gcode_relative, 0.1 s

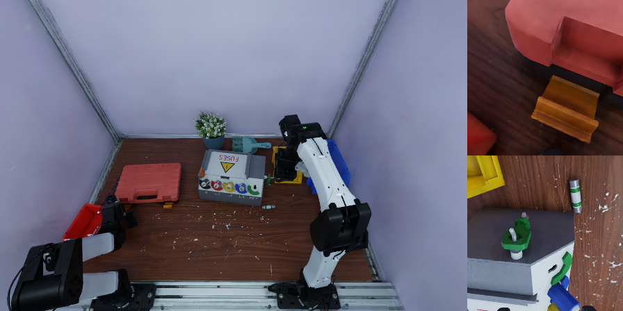R 343 -222 224, 16 14 -98, -98 15 -13, 46. L 277 391 13, 65 32 -69, 45 -89 1, 0. Camera -117 -69 877, 64 1 -77, 0 -100 -1

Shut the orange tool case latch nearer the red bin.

T1 G91 G1 X0.0 Y0.0 Z0.0 A0.0 B0.0 C0.0 S46.2
T2 G91 G1 X2.9 Y1.0 Z2.1 A-0.2 B-0.4 C0.2 S0.0
